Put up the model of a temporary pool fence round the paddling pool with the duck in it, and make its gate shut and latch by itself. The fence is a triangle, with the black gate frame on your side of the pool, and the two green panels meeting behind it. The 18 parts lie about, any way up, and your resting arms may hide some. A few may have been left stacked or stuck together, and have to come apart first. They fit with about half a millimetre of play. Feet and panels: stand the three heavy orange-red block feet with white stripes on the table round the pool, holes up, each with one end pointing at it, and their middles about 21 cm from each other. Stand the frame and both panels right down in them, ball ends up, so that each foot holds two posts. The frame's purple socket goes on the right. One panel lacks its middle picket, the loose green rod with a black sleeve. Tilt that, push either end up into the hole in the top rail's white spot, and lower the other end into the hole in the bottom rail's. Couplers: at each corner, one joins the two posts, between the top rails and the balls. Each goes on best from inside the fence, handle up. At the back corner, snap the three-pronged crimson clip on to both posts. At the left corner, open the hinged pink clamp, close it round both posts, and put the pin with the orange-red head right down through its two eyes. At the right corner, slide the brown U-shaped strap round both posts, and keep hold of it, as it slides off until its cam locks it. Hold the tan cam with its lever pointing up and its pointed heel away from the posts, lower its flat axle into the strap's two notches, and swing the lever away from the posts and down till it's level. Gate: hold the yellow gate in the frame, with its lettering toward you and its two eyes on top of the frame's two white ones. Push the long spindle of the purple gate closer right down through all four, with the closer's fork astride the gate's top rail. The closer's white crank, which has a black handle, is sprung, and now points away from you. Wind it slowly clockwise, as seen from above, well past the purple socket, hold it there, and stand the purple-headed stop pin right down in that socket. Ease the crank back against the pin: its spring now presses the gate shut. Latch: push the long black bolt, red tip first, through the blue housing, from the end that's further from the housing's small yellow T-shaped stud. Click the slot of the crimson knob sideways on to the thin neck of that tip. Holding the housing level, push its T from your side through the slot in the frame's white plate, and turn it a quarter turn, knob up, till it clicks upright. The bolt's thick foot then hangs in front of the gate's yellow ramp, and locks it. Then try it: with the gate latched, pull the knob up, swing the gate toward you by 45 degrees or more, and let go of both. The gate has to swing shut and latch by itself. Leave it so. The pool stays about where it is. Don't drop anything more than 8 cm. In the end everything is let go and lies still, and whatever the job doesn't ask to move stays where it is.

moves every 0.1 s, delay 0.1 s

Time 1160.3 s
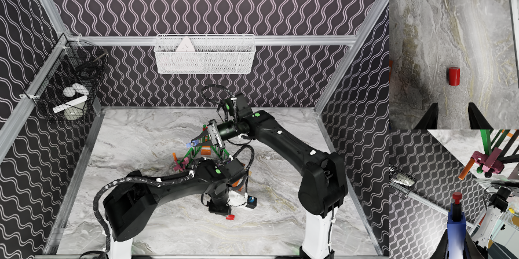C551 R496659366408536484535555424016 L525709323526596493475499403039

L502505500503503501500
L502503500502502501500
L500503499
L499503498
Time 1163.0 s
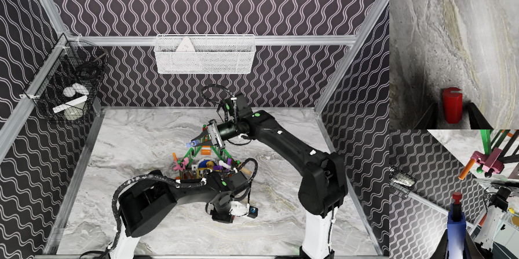C551 R496659366408536484535555424016 L529721322526597495474502404039

L500500500500500500470
L500500500500500500485
L500500500500500500491
L500500500500500500491
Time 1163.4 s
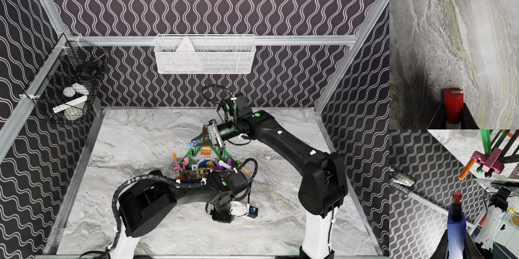C551 R496659366408536484535555424016 L529721322526597495474502404019

L500500500500500500491
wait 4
R503481493500501501490 L494491496498500503490
R506462486500501503490 L489483494497500505490
R510438477504501505490 L513461508503499493490
R515415468508501508490 L539440523510498479490
R519403460511500510490 L549416537517495465490
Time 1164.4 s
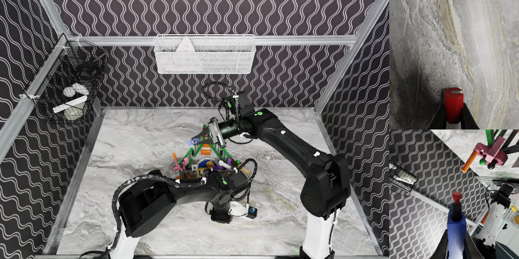C551 R497652364407535485533556424016 L528719322524597494474500403019

R521405455511500510490 L548400544521493457490
R523417451508499509490 L538391542522492454490
R524427450506499508490 L528392542521491454490
R526433447506499508490 L518391538521492454490
